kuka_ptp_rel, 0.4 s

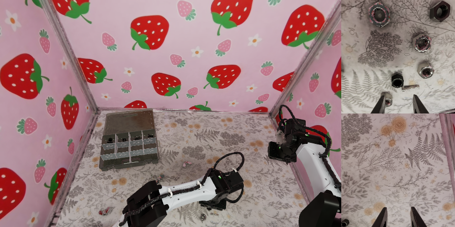R joints -13 94 81 -58 1 0, 357 -394 161, 31 -8 -95, -25 -97 0, 31. L joints -67 128 106 -64 0 -55, 177 -111 59, 4 -9 -100, -21 -98 8, 37. Camera -55 53 890, 67 2 -75, 3 -100 0

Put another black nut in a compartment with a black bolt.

L: PTP_REL {A1 -0.07, A2 0.73, A3 -0.19, A4 0.25, A5 0.15, A6 0.15}
L: GRIP(37.3)
